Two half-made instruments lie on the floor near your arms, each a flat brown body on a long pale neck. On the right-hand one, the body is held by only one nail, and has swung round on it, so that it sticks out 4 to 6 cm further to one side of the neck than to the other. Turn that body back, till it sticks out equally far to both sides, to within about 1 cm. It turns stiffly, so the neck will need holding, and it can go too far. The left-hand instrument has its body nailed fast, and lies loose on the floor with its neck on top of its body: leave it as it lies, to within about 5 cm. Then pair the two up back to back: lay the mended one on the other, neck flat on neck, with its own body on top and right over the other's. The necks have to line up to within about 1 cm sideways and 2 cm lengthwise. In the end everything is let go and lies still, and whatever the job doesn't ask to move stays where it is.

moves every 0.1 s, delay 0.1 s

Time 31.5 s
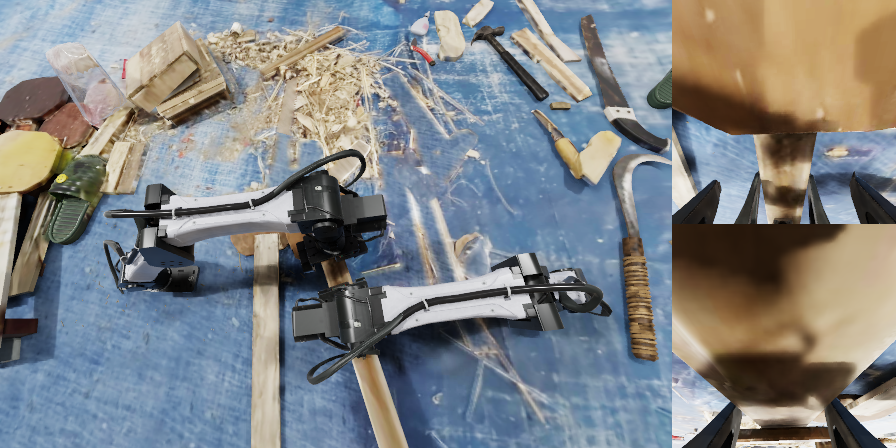C571 R497662265490594533404500471058 L493652280504598481595502530091

L501505498499500500500
L501510497498500499500
L500519494497500500500
L495524492496500502500
L495520492497500502500
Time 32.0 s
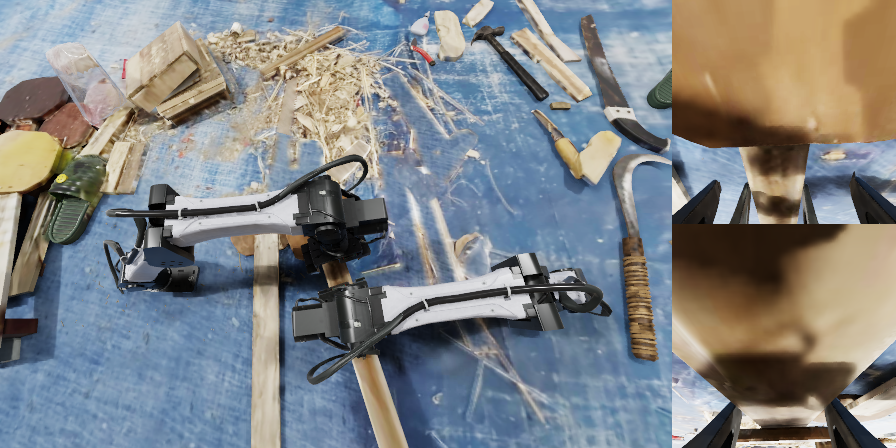C571 R497662265490594533404500471058 L495658279506598479596500529091

L494516493
L495511494
L494509496
L494503497
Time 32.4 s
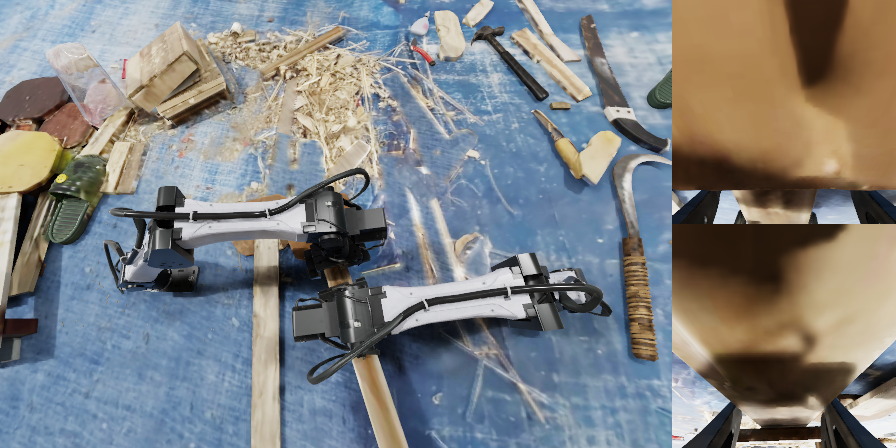C571 R497662265490594533404500471058 L496664277506597478596501529091

L494501499
L494499499
L495498499
L495498499
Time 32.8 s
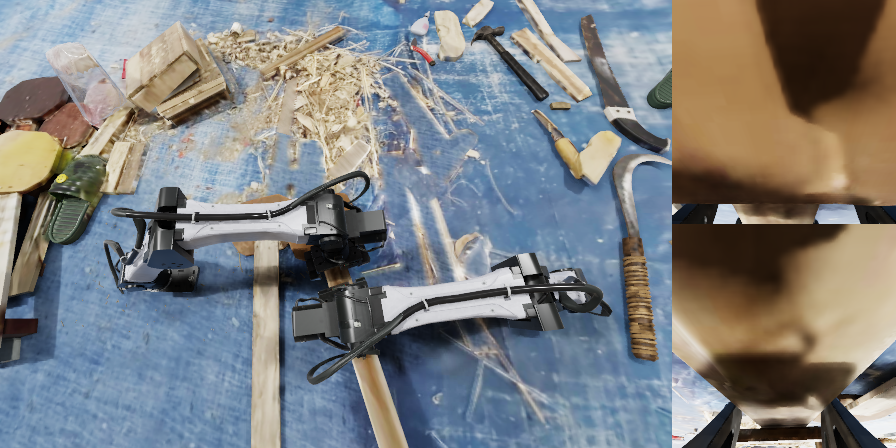C571 R497662265490594533404500471058 L495665277505597478596501529091

L495497499
L496496499
L498495500
L499493500
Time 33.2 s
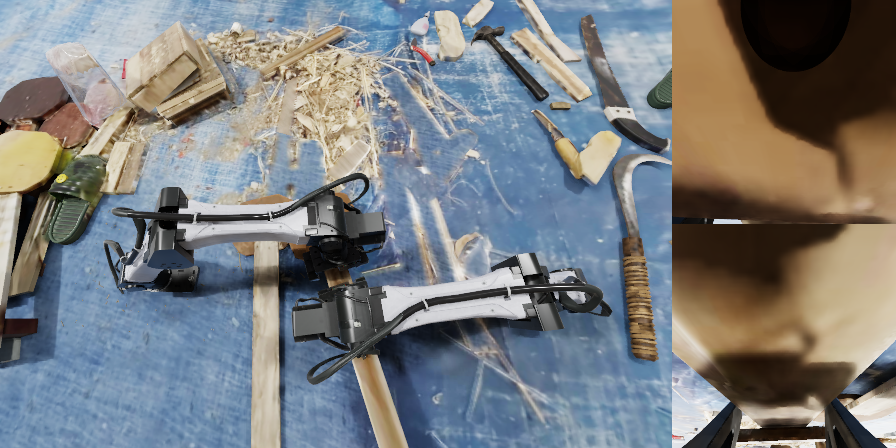C571 R497662265490594534404500471058 L494666277503597478596504529091

L500493500
L501493500
L501495500
L501498500
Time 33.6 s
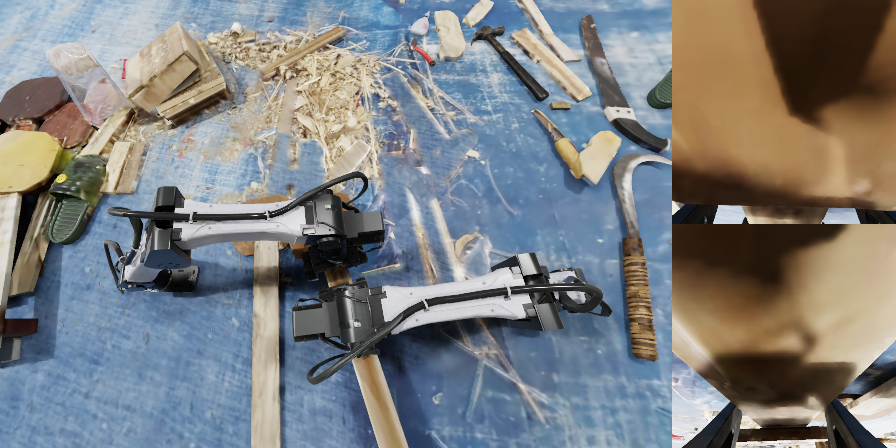C571 R497662265490594534404500471058 L494664277504597478595502530091

hold
L500500500500500500460
L500500500500500500460
L500500500500500500460
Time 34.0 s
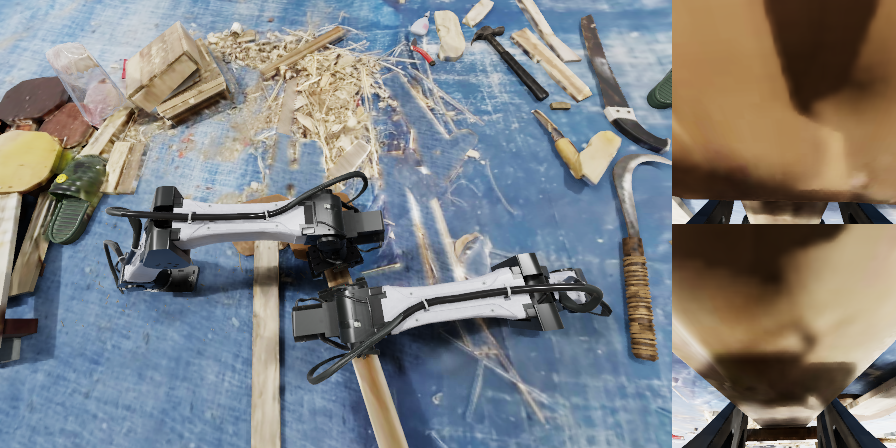C571 R497662265490594534404500471058 L494664277504597478595503530058

L501500500500500499460
L501500500500501499460
L501500500500501499460
L500499500
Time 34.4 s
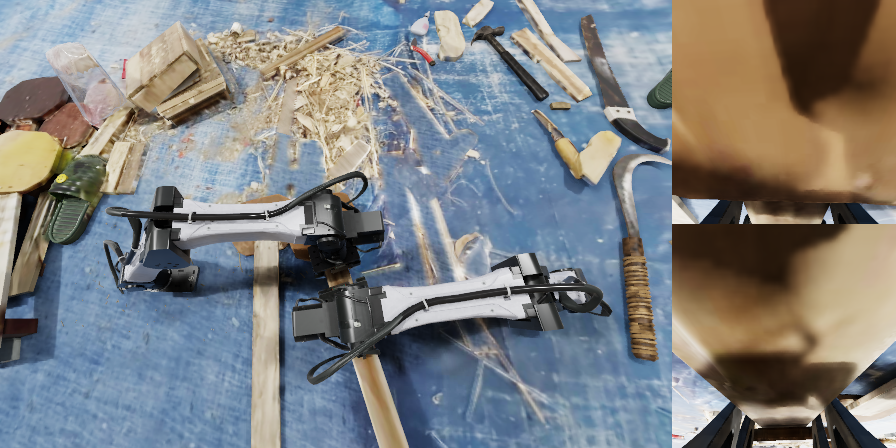C571 R497662265490594534404500471058 L494664277504597478595503530058

hold
hold
hold
R499500500499500500535
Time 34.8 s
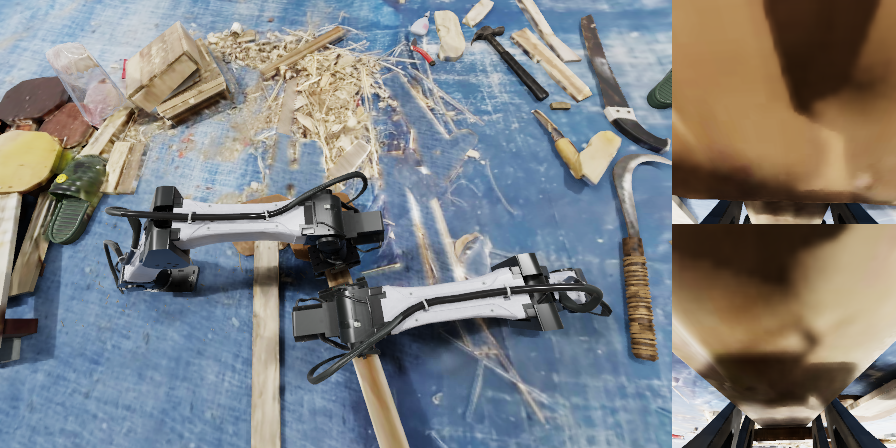C571 R497662265490594534404501470058 L494664277505597478595502530058

R499499500499500500535
R499500499499500500528
R499501496 L502496501
R500501495497500500500 L502496501
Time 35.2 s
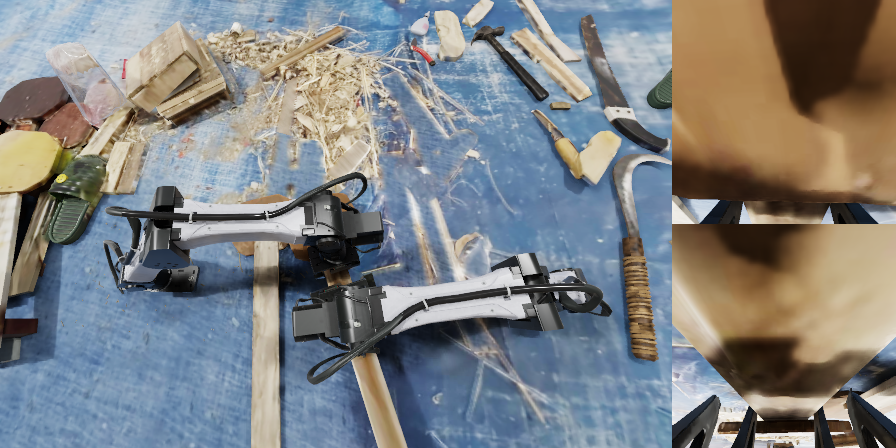C571 R497662266490593536404501471091 L493665277504597478596503529058

R500502495497500500500 L502496500
R500502496497500500500 L502497501
R503494491 L502495501
R505487487 L502494500
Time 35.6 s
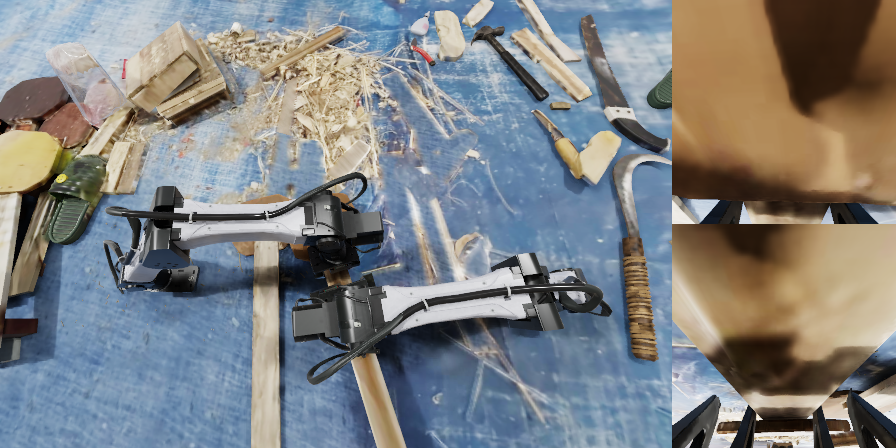C571 R497662266489593535404500471091 L493665277504597478596503529058

R509473482 L503491500
R513463475 L504488501
R528458473 L503486501
R541455476499499504500 L501486501
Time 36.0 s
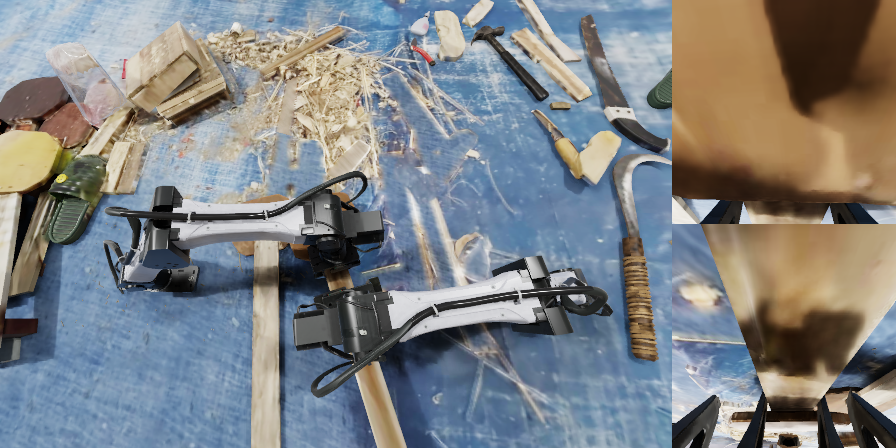C571 R502654261492593535404502471091 L494663277505597478596502529058

R554456483 L486479503501501499490
R557462486 L473470505502503499490
R543478489 L453468508503506499490
R530491491 L441473511504508499490
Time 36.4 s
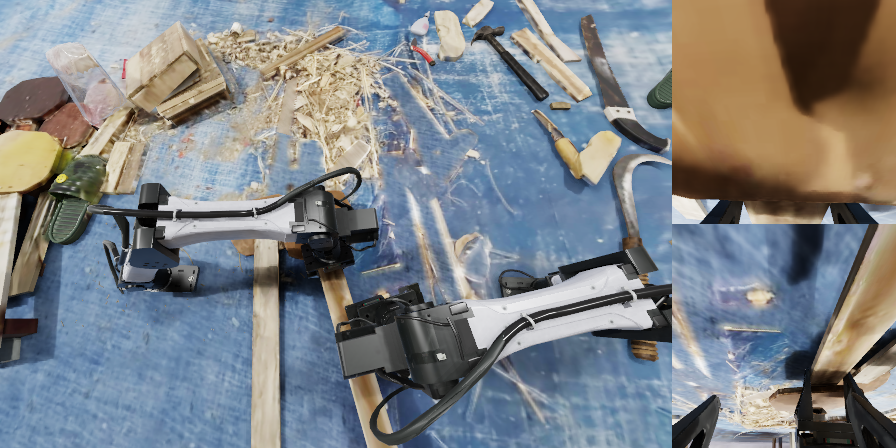C571 R516639257487593533405497470091 L488659276503597478596503527058

R518503495501501497500 L434487513505510500490
R512507496501501496500 L435498516505510500490
R509506497501500496500 L438507519505509501490
R508505497501499497500 L442511518505508502490
